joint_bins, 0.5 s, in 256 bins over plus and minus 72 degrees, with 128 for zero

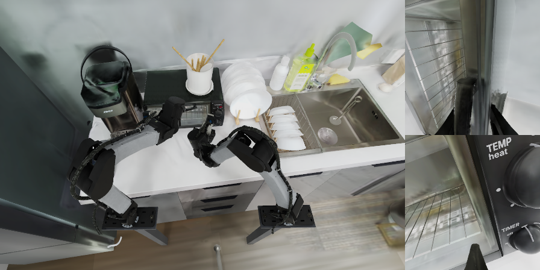R joints 53 130 65 47 58 33, 414 8 86, 98 -10 -16, -15 -94 -29, 0. L joints -34 90 58 -2 -34 -108, 415 143 199, 89 8 -46, 46 0 89, 35. Camera -181 11 899, 54 1 -84, -1 -100 -1

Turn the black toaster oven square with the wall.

127 128 128 128 124 128 0 128 129 130 132 130 127 0
